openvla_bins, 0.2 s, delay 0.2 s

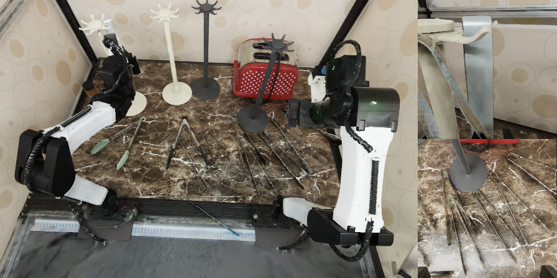R 268 -62 635, -1 -2 100, 100 3 1, 91. L -299 -298 775, -26 -84 47, 96 -22 14, 15. Camera 862, 2 -48 -88

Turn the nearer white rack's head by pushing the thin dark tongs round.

128 128 128 128 128 128 255 128 125 130 128 119 112 41
